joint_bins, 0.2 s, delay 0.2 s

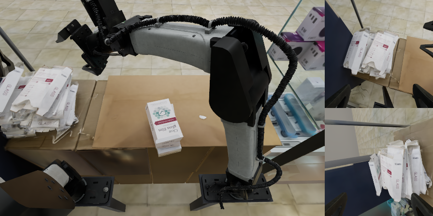R joints 49 115 102 -15 -23 78, 334 246 246, 23 86 -45, -12 -43 -89, 93. L joints 49 57 86 -83 22 27, 174 346 329, 64 17 -75, 26 -97 0, 94. Camera -85 -5 555, 58 -3 -82, -2 -100 2

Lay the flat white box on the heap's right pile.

done
